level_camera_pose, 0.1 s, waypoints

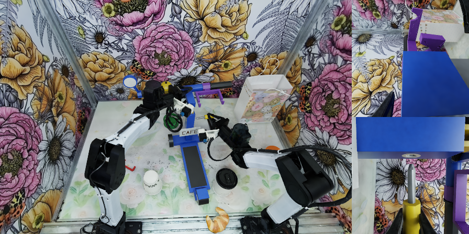R 161 651 543, -53 0 85, -1 -100 0, 20. L 60 540 589, 87 7 48, -4 100 -7, 43. Camera 860, 0 77 64, 100 0 0
R540663386447500585499400500020 L515635397587507548496600493043

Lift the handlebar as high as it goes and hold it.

R540663386447500585499400500007 L514626396587498549500600503042
